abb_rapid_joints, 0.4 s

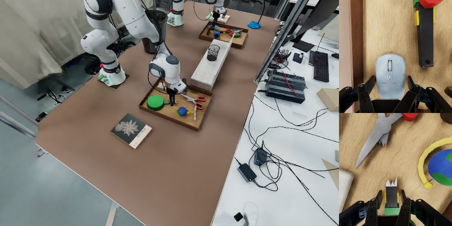R joints -5 22 5 -135 -5 156 -29, 508 -527 17, 0 0 -100, 54 -84 0, 45. L joints 4 12 5 -154 -4 166 6, 405 602 13, 0 0 -100, 12 -99 0, 76. Camera 839 -1129 866, -29 49 -82, 87 49 -1
T_ROB_R: MoveAbsJ [-5.4,21.5,4.9,-135.0,-4.7,156.0,-28.7], vmax, fine, tool0;
T_ROB_R: g_MoveTo 45.2;
T_ROB_L: MoveAbsJ [3.5,12.3,5.3,-153.6,-3.9,165.8,5.8], vmax, fine, tool0;
T_ROB_L: g_MoveTo 76.0;

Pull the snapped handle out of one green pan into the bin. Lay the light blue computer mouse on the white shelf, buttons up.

T_ROB_R: MoveAbsJ [-5.3,21.4,4.8,-135.0,-4.7,156.0,-28.3], vmax, fine, tool0;
T_ROB_R: g_MoveTo 4.9;
T_ROB_L: MoveAbsJ [3.5,12.2,5.4,-153.5,-3.9,165.6,5.4], vmax, fine, tool0;
T_ROB_L: g_MoveTo 36.4;
